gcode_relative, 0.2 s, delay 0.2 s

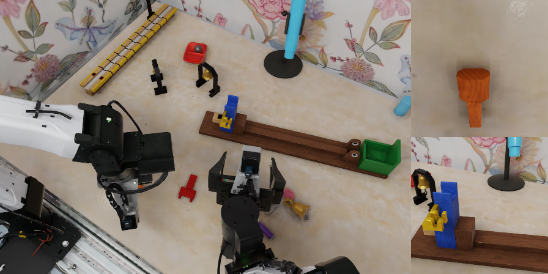R 315 -30 123, 92 38 -13, 39 -92 2, 93. L 184 177 73, 26 23 -94, -66 75 0, 46. Camera -7 -140 714, 46 30 -83, 54 -84 -1

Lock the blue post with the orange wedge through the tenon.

T2 G91 G1 X1.5 Y0.9 Z-10.9 A-0.1 B-0.1 C-0.1 S46.9
